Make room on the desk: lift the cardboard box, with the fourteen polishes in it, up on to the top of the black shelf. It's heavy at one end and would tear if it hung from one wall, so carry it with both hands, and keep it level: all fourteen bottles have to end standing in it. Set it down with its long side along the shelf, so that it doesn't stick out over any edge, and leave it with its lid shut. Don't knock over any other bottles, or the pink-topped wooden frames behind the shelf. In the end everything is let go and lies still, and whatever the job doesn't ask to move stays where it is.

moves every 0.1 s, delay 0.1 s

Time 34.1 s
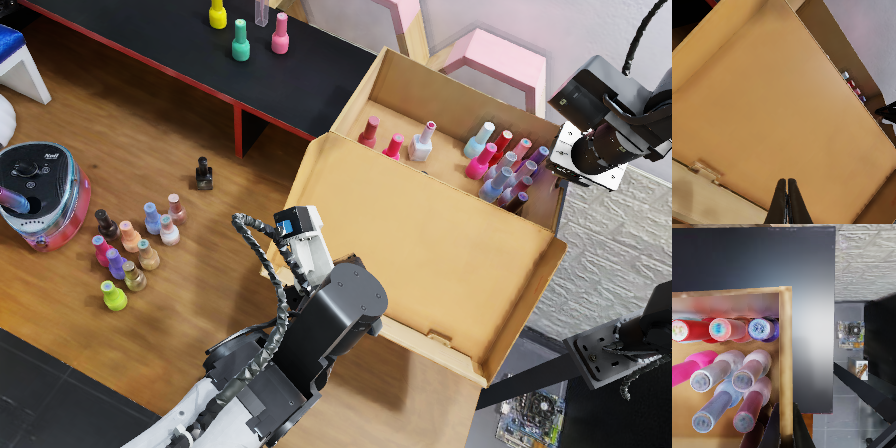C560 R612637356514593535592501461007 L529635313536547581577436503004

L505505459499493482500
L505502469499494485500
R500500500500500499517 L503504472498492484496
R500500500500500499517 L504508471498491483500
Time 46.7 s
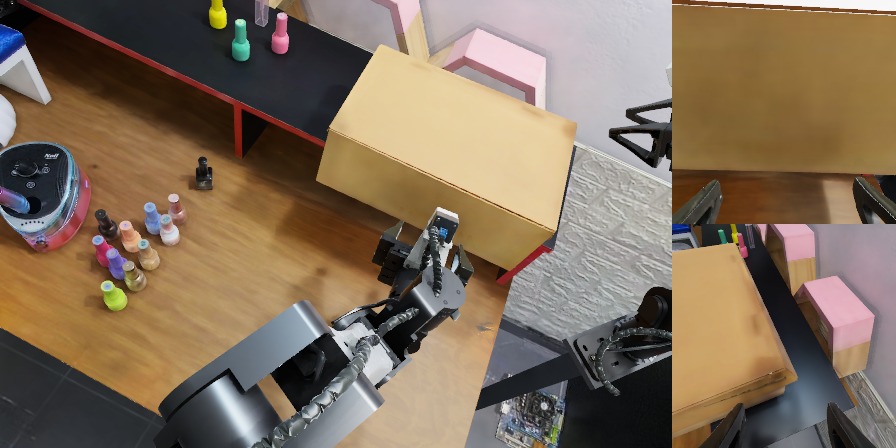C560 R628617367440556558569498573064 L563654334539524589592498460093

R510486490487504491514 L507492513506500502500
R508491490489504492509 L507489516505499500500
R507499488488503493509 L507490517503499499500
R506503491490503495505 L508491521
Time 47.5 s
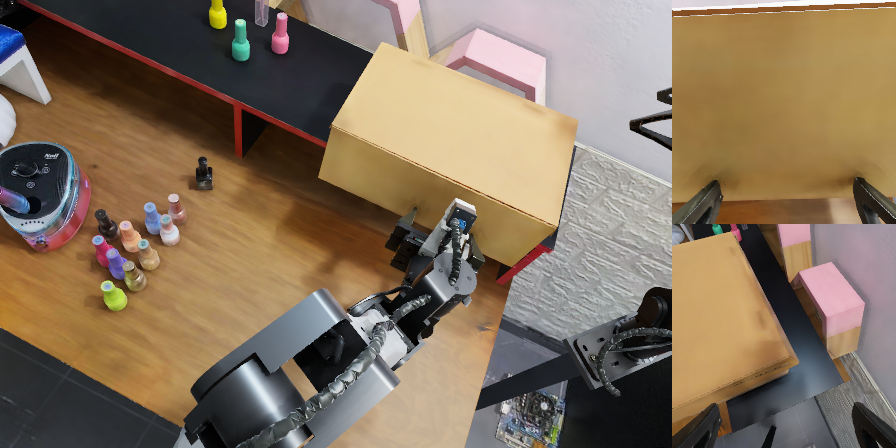C560 R631608365447566553571500571092 L569653340539520590591503459093

R504504498497501497500 L506500533
R503503498497501498500 L506501533
R503503498497501498500 L505502533
R503503498498501498500 L505503533
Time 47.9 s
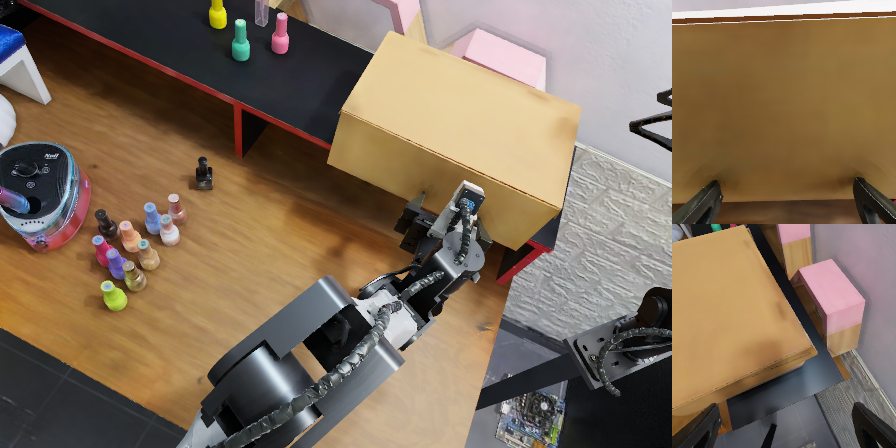C560 R631608365448567552571500570092 L574653349540519590591503459093

R503503498498501498500 L504504533
R503503498498501498500 L504503532
R503503498498501498500 L503503531
R503502498498501498500 L501503527
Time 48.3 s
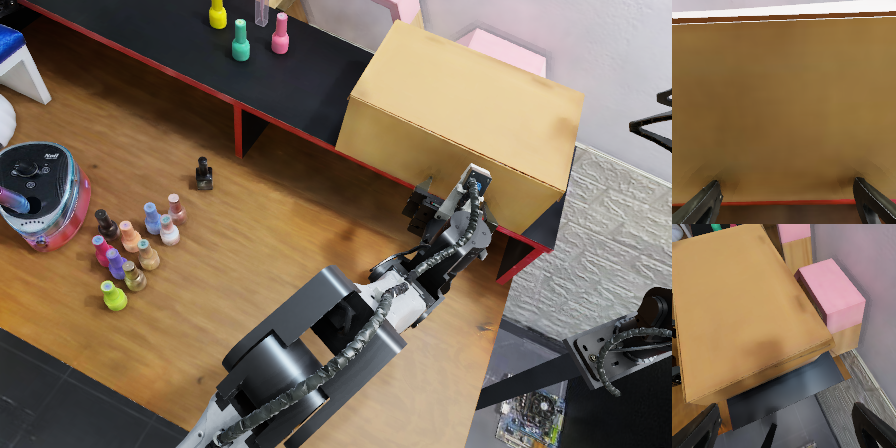C560 R631609365448567552571500570092 L577653356540519590591503459093

R503502498 L498504523
R502501499 L496504516
R502501500 L494504513
L490504505
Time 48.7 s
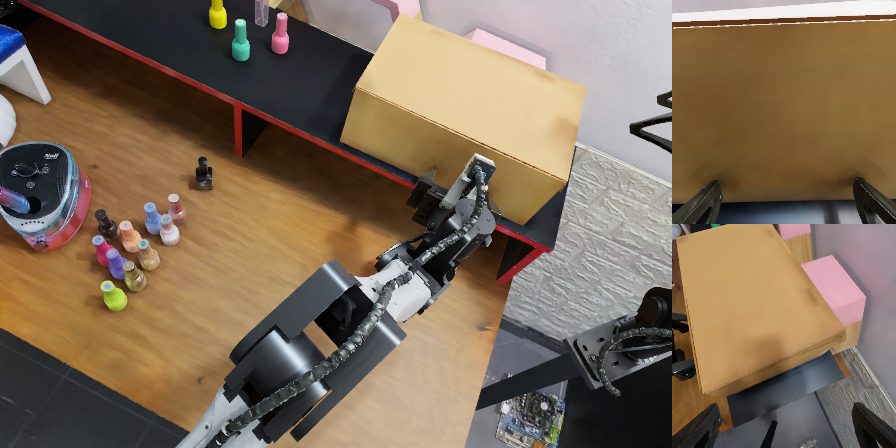C560 R631609365449568552571500570092 L579652360540520590591503459093

L487504498
L481499485
L478488474
L484468479502499496500
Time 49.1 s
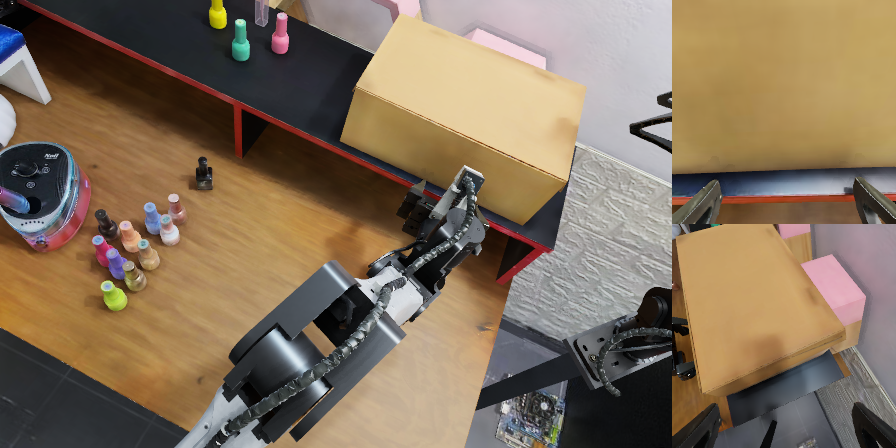C560 R631609365449569552571500570092 L575660357539526589591505459093

L488452481504499495500
L492439482505498493500
L490440482505498494500
L490441484505497494500
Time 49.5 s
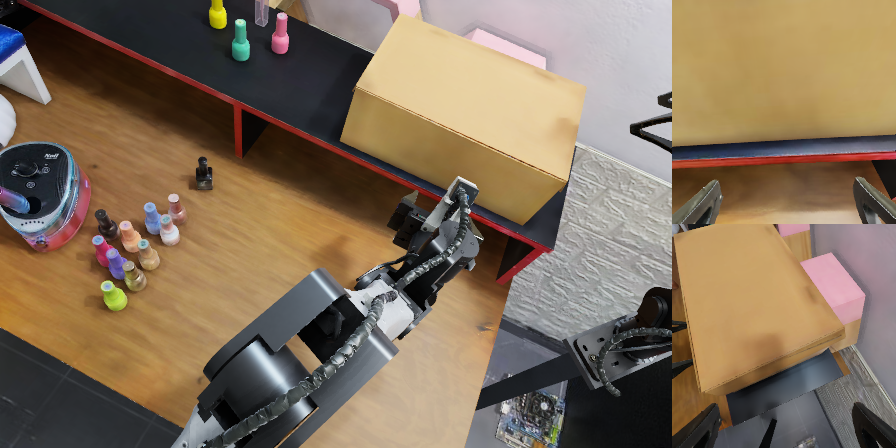C560 R632609365450569552572500570092 L571657350539527588590506458093

L489451487503497496500
L488462489501497497500
L489468491500497498500
L490472492500497498500
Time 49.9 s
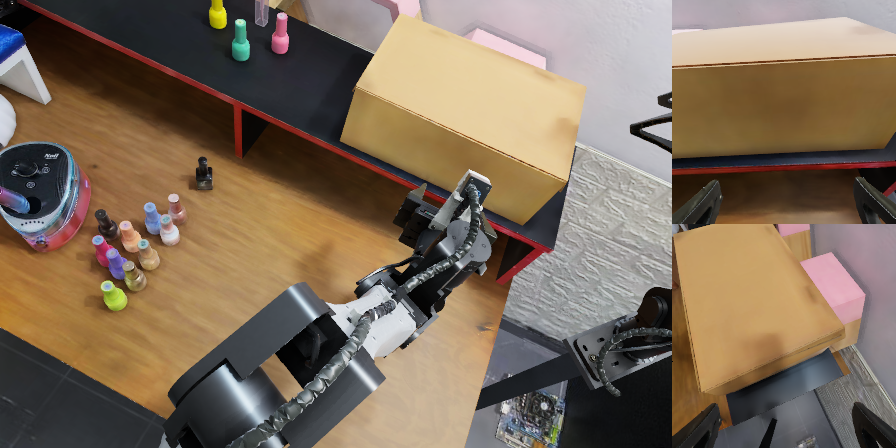C560 R632609365450569552572500570092 L570643344540523589590505458093

L491475494501497498500
L492476494501497497500
L492476495501497497500
L492475495501498497500
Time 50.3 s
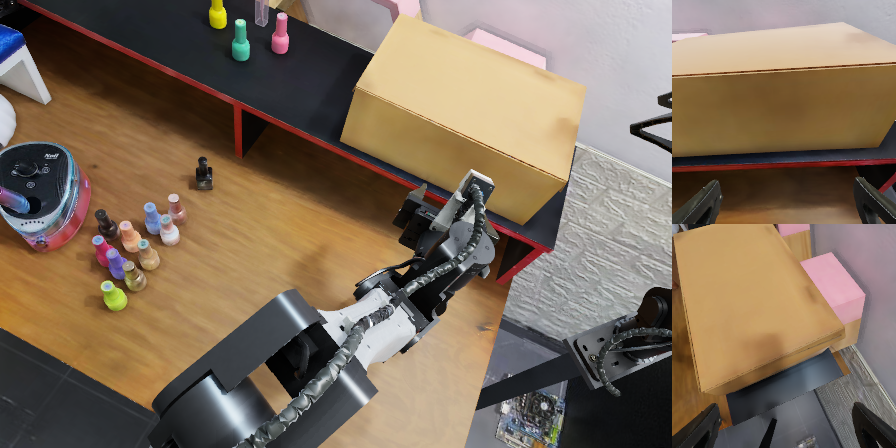C560 R632609365450569552572500570092 L569641342540523589591505458093

L492473495501498497500
L492472495501498497500
L494475496501498497500
L494479497501497497500
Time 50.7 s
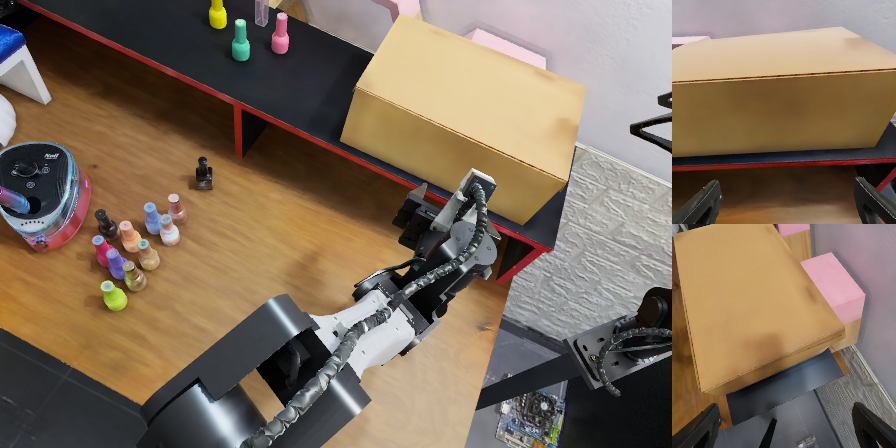C560 R632609365450569552572500570092 L568638341540523589591505458093

L494482498501497497500
L494484499500497497500
L494483499500498497500
L494482500501498497500
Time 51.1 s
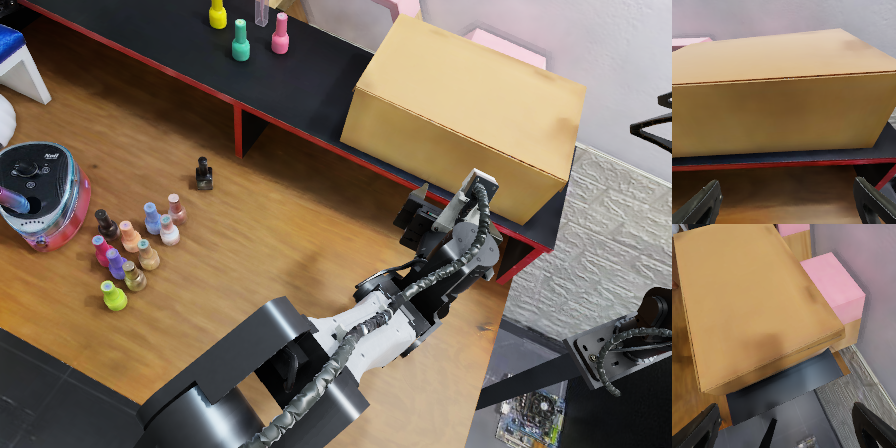C560 R632609365450569552572500570092 L568638341540523589591505458093

L494482500501498497500
L494481500501498496500
L494481500501498496500
L494481500501498496500
L495481500501498496500
L495480500501498496500
L495482500501498497500
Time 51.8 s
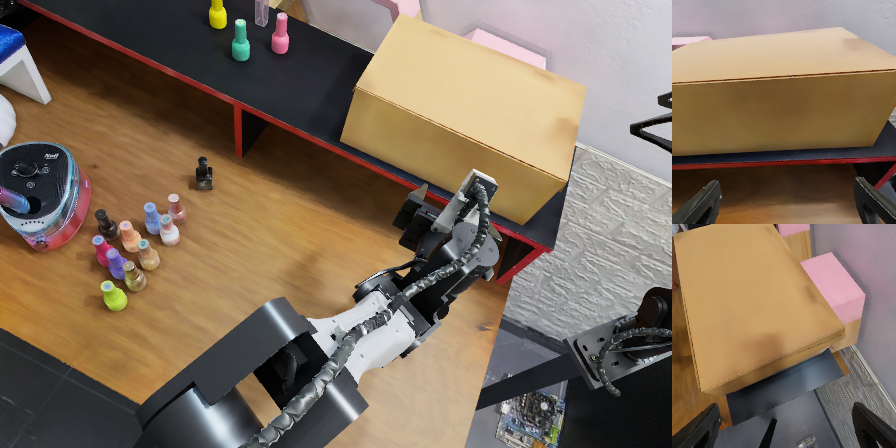C560 R632609365450569552572500570092 L568638340540523589591505458093

L495486500501498497500
L496488501500498498500
L496489501500498498500
L496488501500498498500
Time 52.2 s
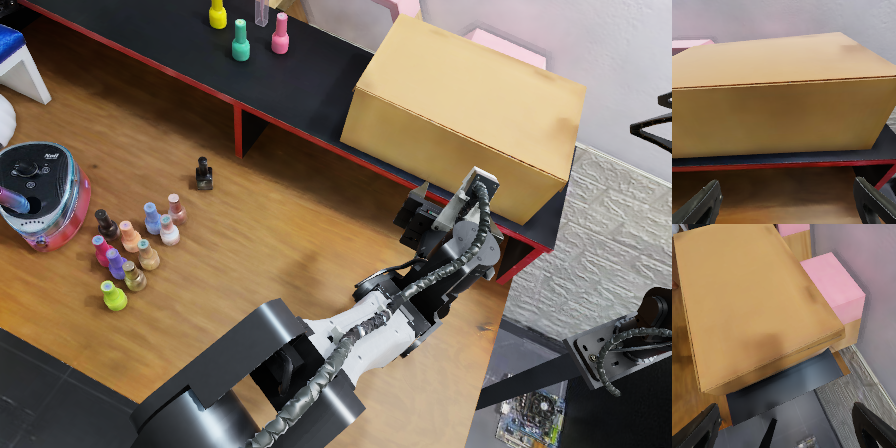C560 R632609365450569552572500570092 L568637340540523589591505458093

L496487501501498497500
L496487501501498497500
L496486501501498497500
L496486501501498497500
L496486501501498497500
L496486501501498497500
L496486501501498497500
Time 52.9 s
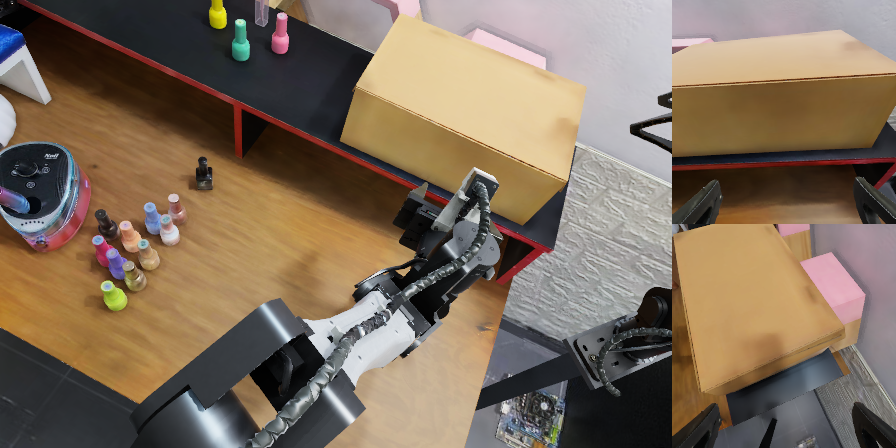C560 R632609365450569552572500570092 L568637340540523589591505458093

L497488501501498497500
L497492501
L498498501
hold
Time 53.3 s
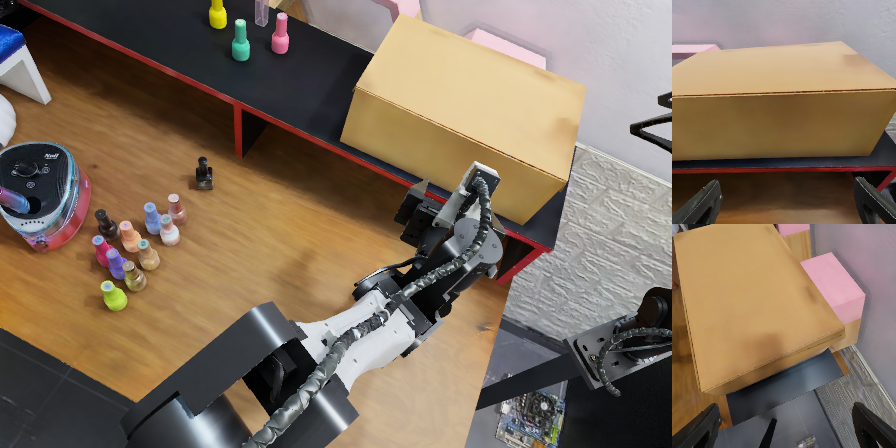C560 R632609365450569552572500570092 L567633340539521590591503459093

hold
hold
hold
hold
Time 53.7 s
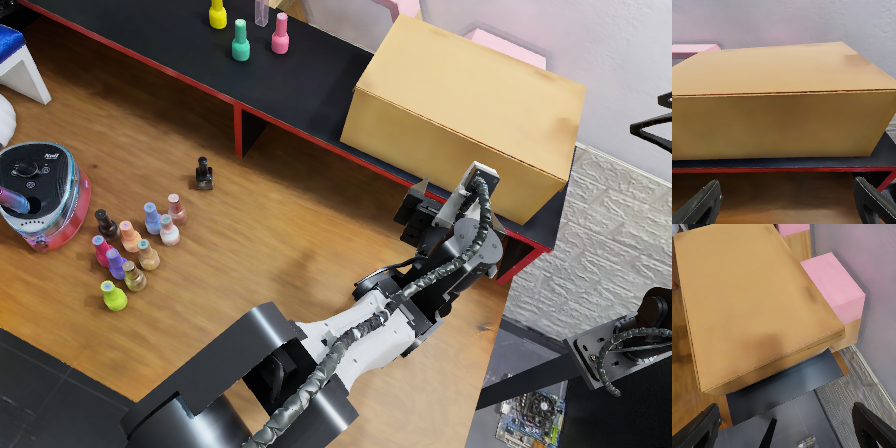C560 R632609365450569552572500570092 L567633340539521590591503460093

hold
hold
hold
hold
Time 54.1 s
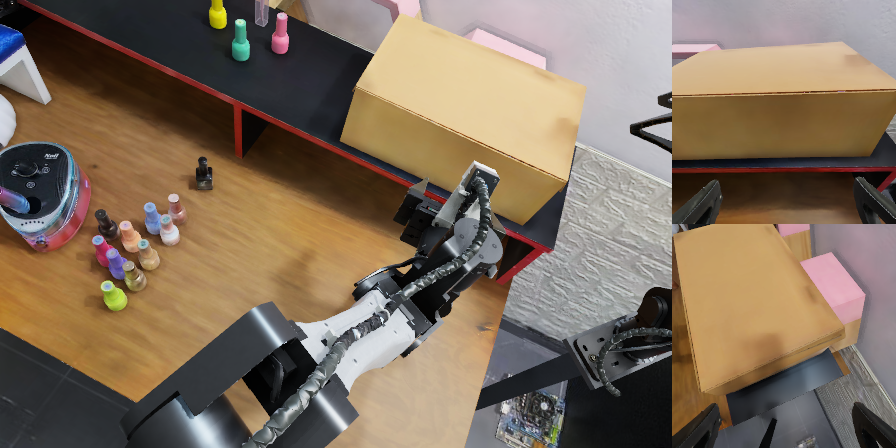C560 R632609365450569552572500570092 L567633340539521590591503460093

hold
hold
hold
hold
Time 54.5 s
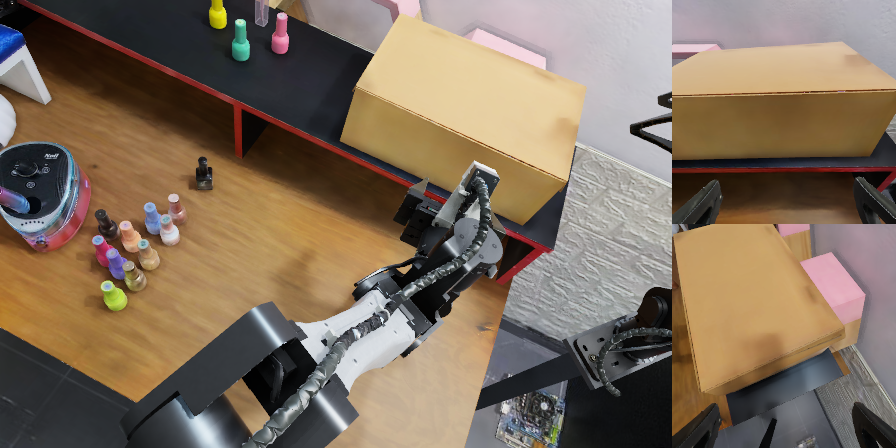C560 R632609365450569552572500570092 L567633340539521590591503460093

done
